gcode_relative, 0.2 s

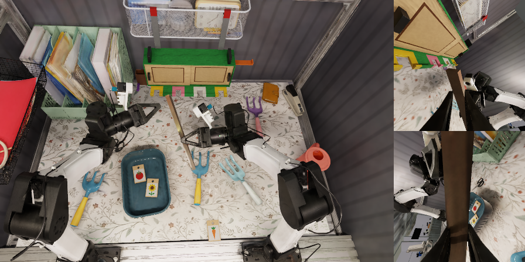R 353 -15 187, -2 98 -21, 43 -18 -88, 25. L 446 86 249, 48 -87 -3, -49 -30 82, 22. Camera 12 -1 908, 46 -7 -89, -4 -100 5

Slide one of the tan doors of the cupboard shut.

T1 G91 G1 X13.0 Y1.5 Z3.3 A2.2 B1.3 C-1.4 S0.0
T2 G91 G1 X-4.2 Y-1.8 Z0.4 A-2.2 B1.3 C-2.4 S21.7
